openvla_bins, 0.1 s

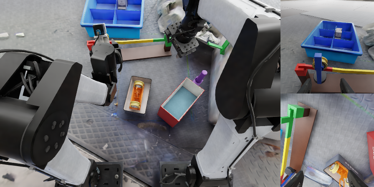R 130 -172 574, -11 17 98, 48 87 -10, 66. L -127 -190 565, -16 -79 59, 99 -15 6, 44. Camera 659, 0 -39 -92

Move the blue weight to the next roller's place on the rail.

128 128 128 128 128 128 178 126 126 131 130 127 127 119
